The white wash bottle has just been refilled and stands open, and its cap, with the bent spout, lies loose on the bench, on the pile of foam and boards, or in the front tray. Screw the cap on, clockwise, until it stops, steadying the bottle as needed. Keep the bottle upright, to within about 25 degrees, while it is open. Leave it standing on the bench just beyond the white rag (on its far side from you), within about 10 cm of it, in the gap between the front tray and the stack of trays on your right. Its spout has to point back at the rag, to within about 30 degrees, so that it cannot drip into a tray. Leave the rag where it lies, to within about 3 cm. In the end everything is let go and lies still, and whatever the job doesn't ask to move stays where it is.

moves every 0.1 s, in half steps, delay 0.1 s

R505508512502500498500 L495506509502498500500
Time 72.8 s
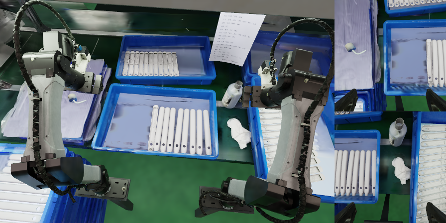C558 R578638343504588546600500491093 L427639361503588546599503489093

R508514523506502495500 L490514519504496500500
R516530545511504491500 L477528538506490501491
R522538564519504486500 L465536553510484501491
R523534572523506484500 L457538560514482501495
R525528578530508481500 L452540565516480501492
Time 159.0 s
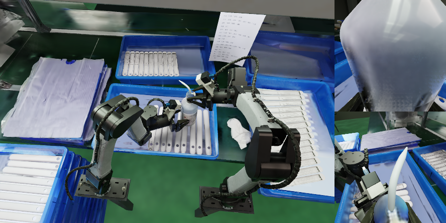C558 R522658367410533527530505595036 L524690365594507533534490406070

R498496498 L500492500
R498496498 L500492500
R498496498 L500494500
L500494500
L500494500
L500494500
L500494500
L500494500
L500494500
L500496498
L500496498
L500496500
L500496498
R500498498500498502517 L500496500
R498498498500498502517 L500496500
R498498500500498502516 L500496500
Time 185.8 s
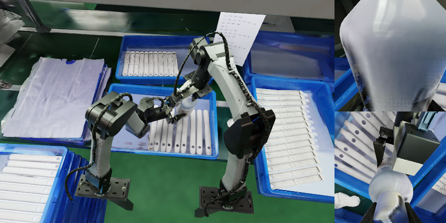C558 R523659366482598511445481581037 L521686373594507534532521408082

R496500504
R495500510 L500496500
R495500510 L500496500
R497500510 L490490497
R497502506 L479486494
R502500504502506502490 L454476482
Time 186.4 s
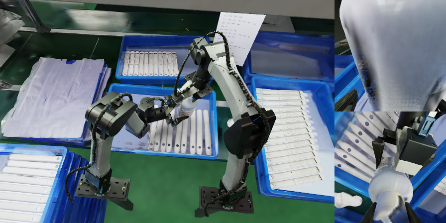C558 R523659365483598510445482581037 L521687373594509534532521407092

R506500499500514502490 L432460478
R518500494496528504490 L421440473504502496500
R523496490496540504490 L425438471504504496500
R531490487496550504490 L443460469502506498500
R533486487496554504490 L457480470498506500500
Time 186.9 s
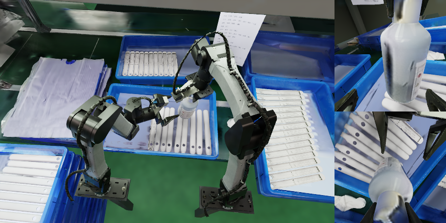C558 R525660366483598511455482587037 L507679370593506537535522409092

R533486489496556504490 L478498476494508503500
R535490491496558504490 L488502483494506503500
R535494491496558502490 L495502488
R535494491496558502490 L495502490
R537492491498558502490 L495500492
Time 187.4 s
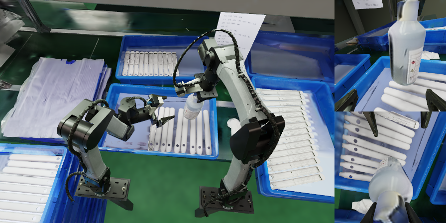C558 R531658364484598514485484598037 L504678368593507535534520408092

R539492492498560502490 L495498492
R539492492498560502490 L495498494
R537492493498560500490 L498498496
R537494493496560500490
R537494493496558500490
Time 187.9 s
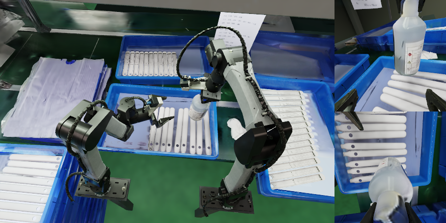C558 R537657363487598517519486597037 L503678367594507534532520407092

R539494490496560500490
R541494488496560500490
R531496487496544500490
R529496487496540498490
R527498488496538498490
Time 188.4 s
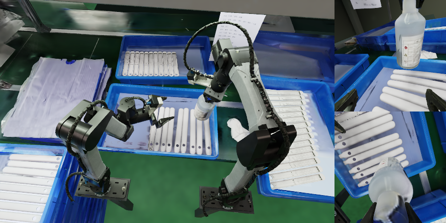C558 R543656362490598519549489587037 L503678367594508534532520407092

R529498487496538498490
R531498485496540498490
R533496485496540498490
R531496485496538498490
R525498488496530498490
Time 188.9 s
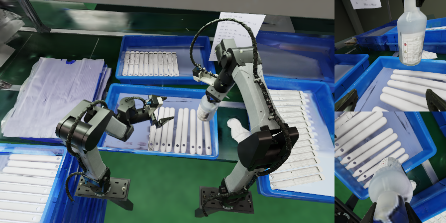C558 R546655361492598518566491575037 L503678367594508534532520407092

R519498488498520496490
R515498491498512496490
R513498491499508494490
R511498491499506494490
R511498491499504494490
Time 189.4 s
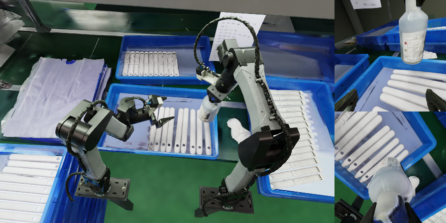C558 R548655361493598518573492568037 L503678367594508534532520407092

R509500491
R507500493
R504502498
hold
hold
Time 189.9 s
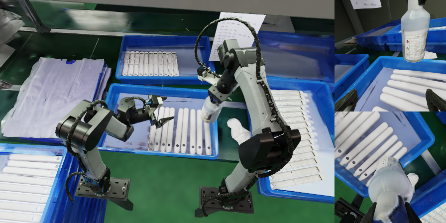C558 R549655359496598518573491567037 L503678367594508534532520407092

hold
R510500499498516502490
R518498496498532504490
R534498493496544504490
R541498492496550504490
R557500489496552504490
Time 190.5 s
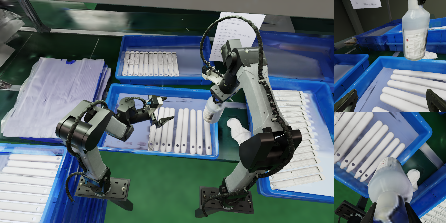C558 R553655359497598517582493556037 L503678367594508534532520407092

R567502488496554504490
R577502485496554504490
R579504487496552504490
R577504487496550504490
R573504487496548504490
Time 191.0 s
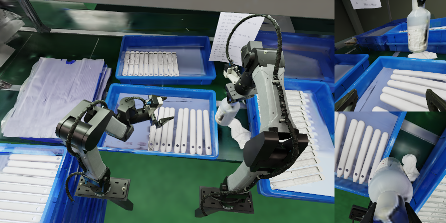C558 R568655356500599515597496524037 L503678367594508534532520407092

R571506490494548505490
R572510494494548505490
R564526516496538504490
R558542543498530504490
R537538549500516502490
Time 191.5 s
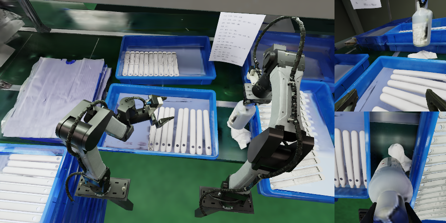C558 R583657353503599512600498493037 L503678367594508534532520407092

R528542566504508502490
R523542576506504499490
R521542580506502499490
R520546591506500499490
R517544595506500499490
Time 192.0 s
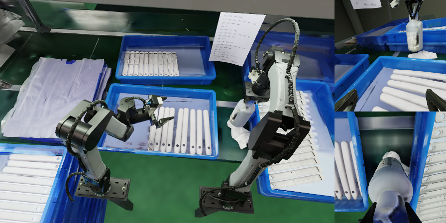C558 R589666362503600510599499487037 L503678367594508534532520407092

R513532581506500499490
R511528575506500499490
R504524566
R502522564
R498518548
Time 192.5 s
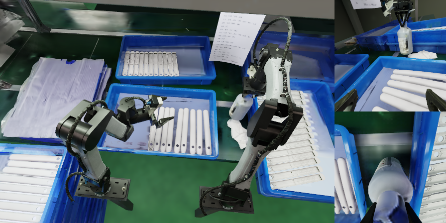C558 R592673375503599511599499486037 L503678367594508534532520407092

R498518540
R497516534
R497516536
R497518534
R497518528
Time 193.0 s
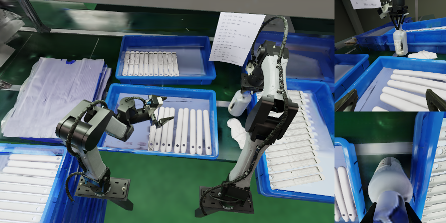C558 R593675381503599513599498486037 L503678367594508534532520407092

R496516522
R494514523496498500490
R494514523
R494516523
R493516515
